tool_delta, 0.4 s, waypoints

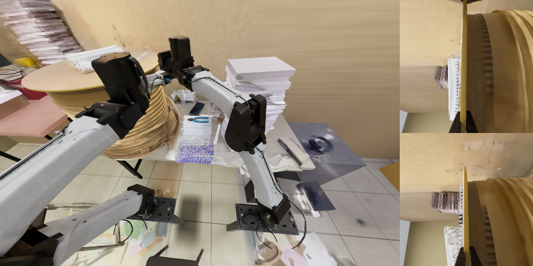R -185 163 584, -67 2 74, 0 100 -2, 5. L -243 160 420, -42 1 91, -1 100 -1, 5. Camera 566, -3 74 67, 100 3 0

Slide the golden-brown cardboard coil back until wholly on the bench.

R535489500504505500495 L535488505504510498495
